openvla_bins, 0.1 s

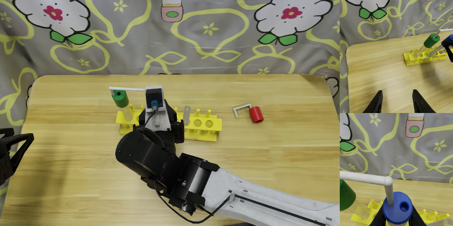R -28 -17 567, -9 -73 67, 100 -9 3, 32. L -282 44 458, 32 -39 86, 94 21 -25, 45. Camera 712, 0 -39 -92

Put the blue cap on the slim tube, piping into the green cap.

129 128 128 128 128 128 0 128 128 128 128 128 128 123
